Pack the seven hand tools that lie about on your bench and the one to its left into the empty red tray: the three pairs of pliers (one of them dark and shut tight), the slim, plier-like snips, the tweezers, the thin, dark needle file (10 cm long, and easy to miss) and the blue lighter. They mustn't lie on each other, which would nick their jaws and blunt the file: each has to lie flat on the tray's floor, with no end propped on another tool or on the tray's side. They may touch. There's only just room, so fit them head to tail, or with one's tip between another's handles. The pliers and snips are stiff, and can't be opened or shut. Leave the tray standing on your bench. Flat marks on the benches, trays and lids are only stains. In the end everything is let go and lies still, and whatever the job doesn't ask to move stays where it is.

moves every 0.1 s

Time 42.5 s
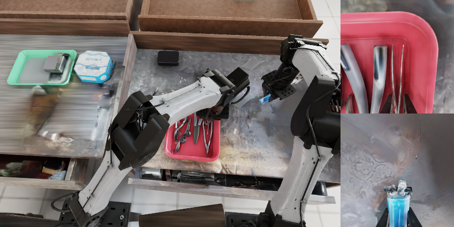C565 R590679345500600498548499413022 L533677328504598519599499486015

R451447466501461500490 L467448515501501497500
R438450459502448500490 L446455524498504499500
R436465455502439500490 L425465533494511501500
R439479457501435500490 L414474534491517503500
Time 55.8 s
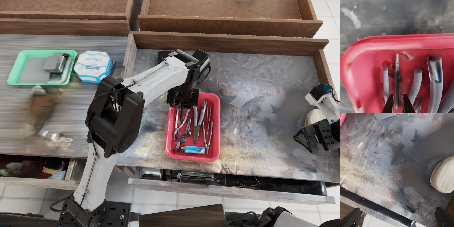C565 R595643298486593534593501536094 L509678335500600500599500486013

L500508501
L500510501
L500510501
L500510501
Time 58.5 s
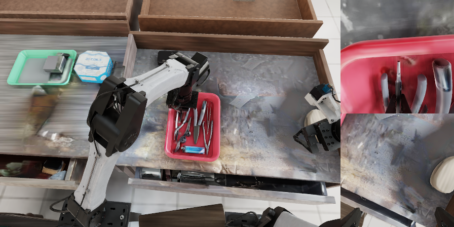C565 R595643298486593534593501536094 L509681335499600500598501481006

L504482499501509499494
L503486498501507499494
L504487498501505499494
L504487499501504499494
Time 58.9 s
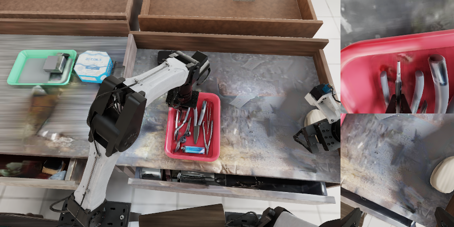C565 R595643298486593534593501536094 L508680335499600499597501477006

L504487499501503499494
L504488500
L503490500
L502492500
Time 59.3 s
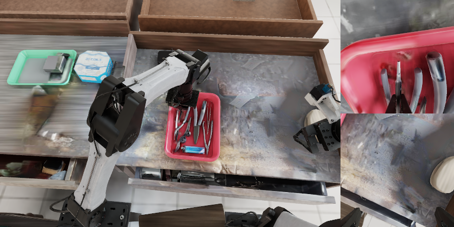C565 R595643298486593534593501536094 L508679335499600499597501475006

L503493501
L503493501
L503493501
L502495500
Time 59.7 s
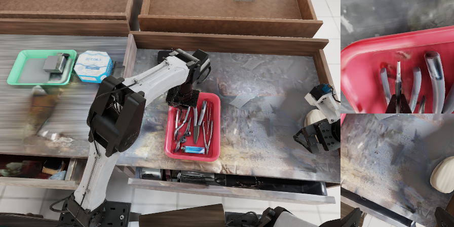C565 R595643298486593534593501536094 L509678335499600499597501475006

L502495501
L501497501
hold
hold
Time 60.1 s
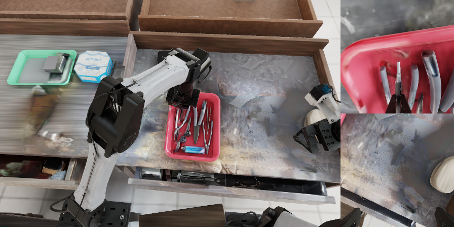C565 R595643298486593534593501536094 L509677335500600500597500475006

hold
L501503498
L502506496500501500494
L502508497
L501510497
L499510498
L498511498
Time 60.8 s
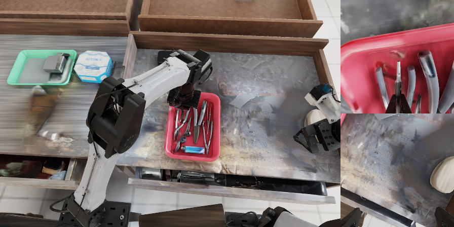C565 R595643298486593534593501536094 L510678334500600501597500474006

L498511498
L498511498
L498511498
L498511498
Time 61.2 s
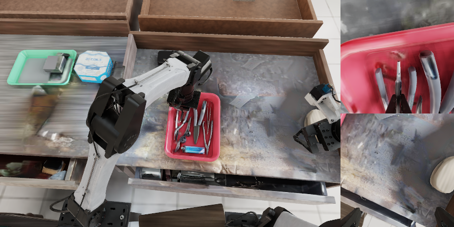C565 R595643298486593534593501536094 L510678334500600501597500474006

L498511498
L498512498
L498512497
L497512497
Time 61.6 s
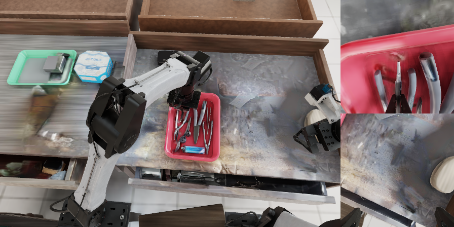C565 R595643298486593534593501536094 L510679335500600501597500474006

L497512497
L498511497
L498511497
L497511497
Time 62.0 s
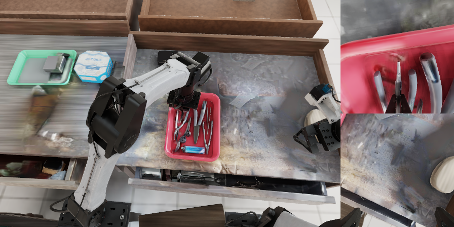C565 R595643298486593534593501536094 L510680334500600501597500474006

L497510497
L499507498
L499505499
L499504500
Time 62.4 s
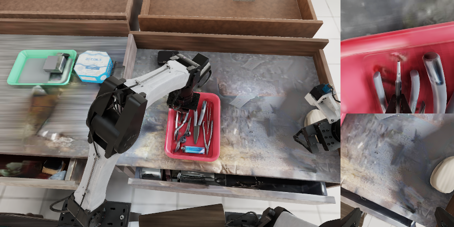C565 R595643298486593534593501536094 L510681334500600501597500474006

L499504499
L499504499
L499504499
L499504499
L499504499
L499503499
L499503499
L500502500
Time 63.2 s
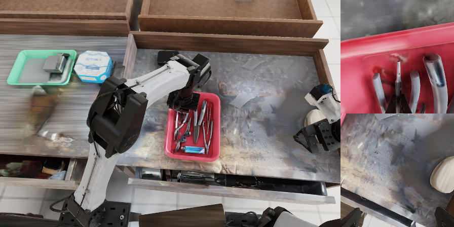C565 R595643298486593534593501536094 L509681334500600500597500474006

L500501500
hold
hold
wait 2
L500499500500500499514
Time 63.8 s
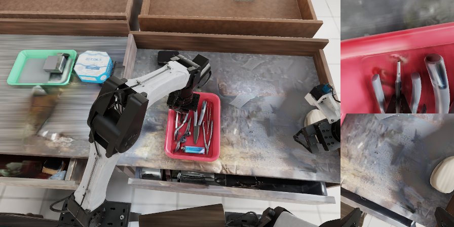C565 R595643298486593534593501536094 L509682334500600500597500474007

L500499501500500499506
hold
hold
hold
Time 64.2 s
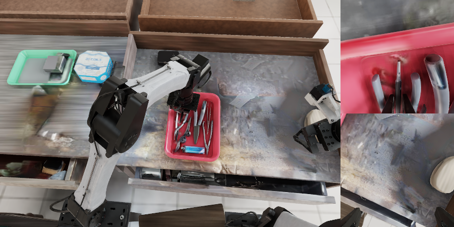C565 R595643298486593534593501536094 L510682334500600500597500474012

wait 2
L501491500502500499500
L501482501503500498500
L501471502505500497500
L502459503507500495500
L502451502506500495500
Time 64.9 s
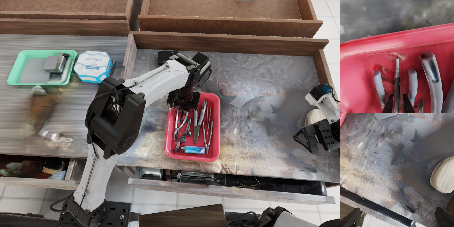C565 R595643298486593534593501536094 L510678334502600503597499474012

L500449501505500497500
L499443498505500498500
L499436497507500498500
L497422488512501497520
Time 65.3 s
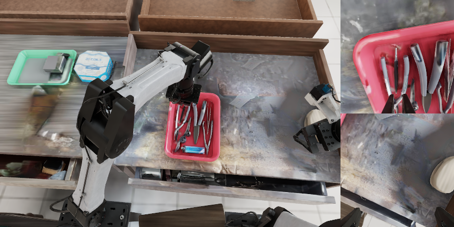C565 R595643298486593534593501536094 L510666334504600506596497473016

L496412481517502496520
L492419465520504496532
L487434451521505497521
L485464447518505498532
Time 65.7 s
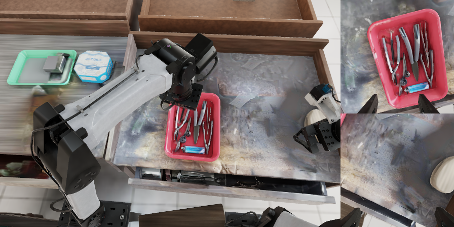C565 R595643298486593534593501536094 L508643320510597521594498465056

L489481455516505497522
L494493473513502497532
L498497486511500496522
L502495500510498496512
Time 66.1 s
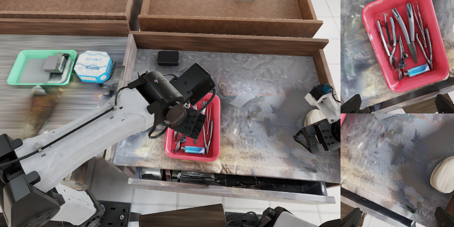C565 R595643298486593534593501536094 L505643307512595527591501458093

L502492506508497496500
L503488509507497496500
L502488507506497496500
L501488506506497497500
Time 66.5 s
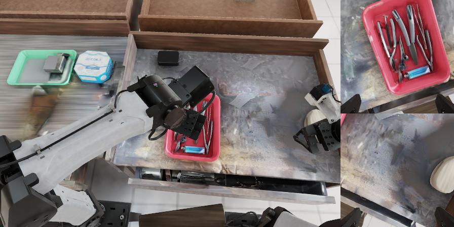C565 R595643298486593534593501536094 L506644307513595530591501458093

L500489506506497497500
L500490504505497498500
L500493503503498498500
L500498501
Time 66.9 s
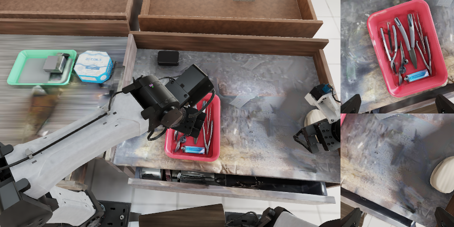C565 R595643298486593534593501536094 L506641309515593534592500460093

hold
hold
hold
hold
